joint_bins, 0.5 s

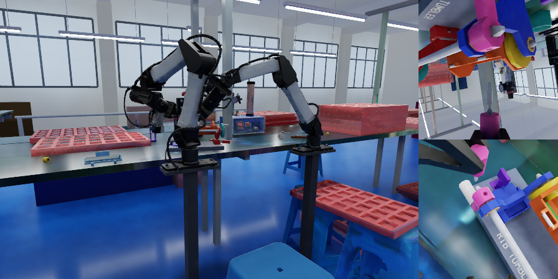R joints 79 124 109 -40 35 19, 200 201 165, 66 34 -67, 64 -72 26, 22. L joints 28 73 47 -55 63 -92, 259 280 179, 49 -75 -45, 86 49 13, 12. Camera -882 649 288, 89 -42 -18, -43 -90 0

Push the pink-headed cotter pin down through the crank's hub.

128 128 129 128 128 128 64 125 129 117 142 127 122 0
